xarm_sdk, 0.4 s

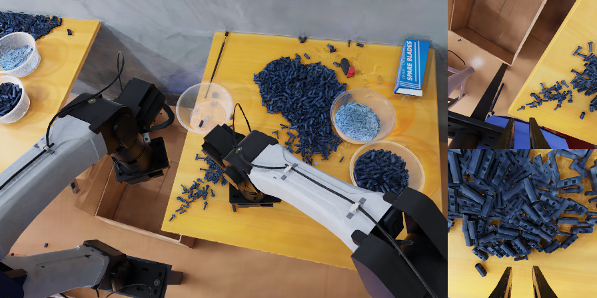R 214 36 28, -1 -2 -100, 20 -98 2, 24. L 210 252 101, -2 0 -100, 47 -88 -1, 17. Camera 49 -3 720, 36 18 -92, 20 -97 -11
right.set_servo_cartesian([214.2, 35.8, 27.8, 179.0, 0.7, 11.4])
right.set_gripper_position(219)
left.set_servo_cartesian([209.8, 252.4, 101.3, -179.5, 1.0, 27.8])
left.set_gripper_position(156)

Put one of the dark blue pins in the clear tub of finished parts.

right.set_servo_cartesian([212.4, 36.4, 18.2, 179.3, 1.0, 11.3])
right.set_gripper_position(216)
left.set_servo_cartesian([209.7, 252.5, 101.4, -179.6, 0.9, 27.8])
left.set_gripper_position(159)
